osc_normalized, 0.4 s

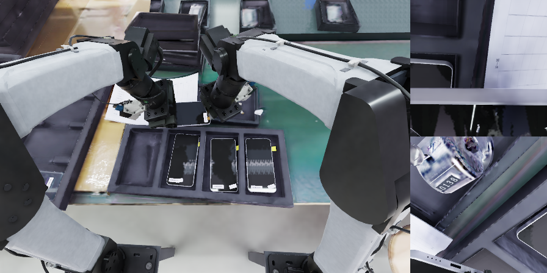R 370 7 93, 11 25 -96, -79 -57 -23, 11. L 371 121 98, 18 -29 -94, 98 15 15, 76. Camera 50 2 551, 48 4 -88, 4 -100 -3

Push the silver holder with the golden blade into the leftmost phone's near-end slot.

[0.005, 0.001, -0.001, 0.000, 0.000, 0.000, 1.00, 0.000, -0.002, 0.001, -0.004, 0.001, -0.001, -0.30]
